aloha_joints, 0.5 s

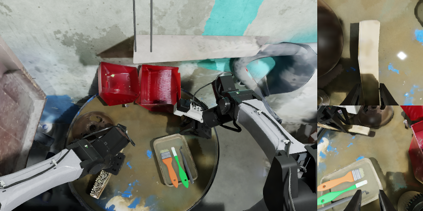R joints 10 98 72 -56 -44 -67, 305 -133 132, -2 71 -70, 98 -12 -15, 27. L joints -47 87 51 -38 -6 -23, 225 100 53, 27 -12 -96, -40 -92 0, 30. Camera -3 -22 855, 48 -4 -88, -1 -100 3
[-0.828, 1.516, 0.897, -0.663, -0.109, -0.399, 0.33, 0.174, 1.706, 1.257, -0.972, -0.767, -1.163, 0.29]

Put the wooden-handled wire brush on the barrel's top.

[-0.828, 1.561, 0.803, -0.468, -0.154, -0.454, 0.00, 0.256, 1.935, 1.398, -1.036, -0.889, -1.494, 0.28]
